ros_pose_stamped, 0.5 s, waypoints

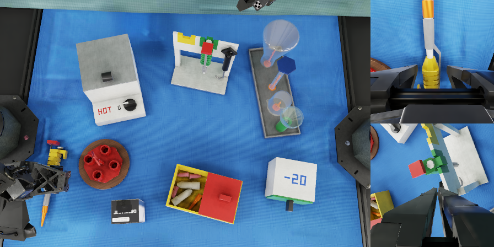R 213 -96 279, -7 59 -81, 76 -50 -42, 0. L -91 324 16, 17 -1 -99, 8 100 0, 46. Camera -180 4 819, 27 0 -96, 3 -100 1
right_pose: {position: {x: 0.2130, y: -0.0964, z: 0.2785}, orientation: {x: -0.860, y: -0.405, z: -0.100, w: 0.293}}
right_gripper: {position: 0.0000}
left_pose: {position: {x: -0.0909, y: 0.3236, z: 0.0159}, orientation: {x: 0.038, y: 0.996, z: -0.002, w: 0.086}}
left_gripper: {position: 0.0456}

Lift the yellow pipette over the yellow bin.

right_pose: {position: {x: 0.2129, y: -0.0964, z: 0.2784}, orientation: {x: -0.860, y: -0.405, z: -0.099, w: 0.294}}
left_pose: {position: {x: -0.0874, y: 0.3228, z: 0.0158}, orientation: {x: 0.031, y: 0.996, z: -0.002, w: 0.087}}
left_gripper: {position: 0.0460}
